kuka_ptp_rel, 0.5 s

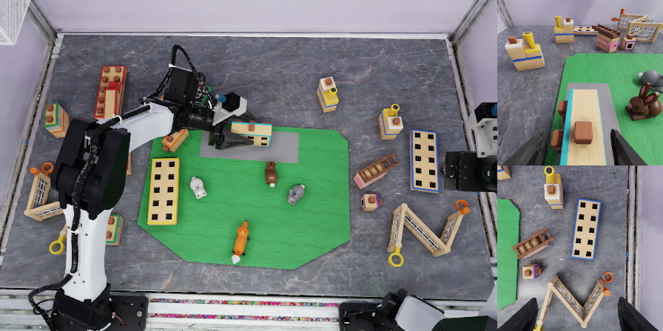R joints -28 75 73 -66 -11 -27, 269 -410 198, 41 0 -91, 0 -100 0, 76. L joints -19 133 88 -9 65 51, 421 -3 55, -6 -94 -34, -100 5 2, 63. Camera -1 -28 863, 38 3 -93, 3 -100 -2

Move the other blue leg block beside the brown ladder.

R: PTP_REL {A1 19.21, A2 11.45, A3 2.68, A4 14.28, A5 5.76, A6 14.42}
R: GRIP(69.2)
L: PTP_REL {A1 4.33, A2 -6.75, A3 0.95, A4 -15.01, A5 0.54, A6 6.72}
L: GRIP(64.2)
